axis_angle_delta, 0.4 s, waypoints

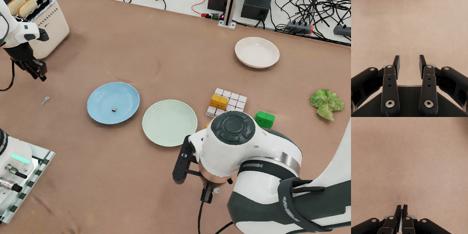R 116 -104 47, 1 0 -100, 100 -1 1, 7. L 326 633 58, 0 0 -100, -3 -100 0, 35. Camera -98 -70 719, 52 17 -84, 31 -95 0

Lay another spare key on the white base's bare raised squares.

right position: 17.1 -1.1 4.4; rotation: -0.17 0.13 -0.98 2.9; gripper: 0.0
left position: 0.0 0.0 0.0; gripper: 3.4
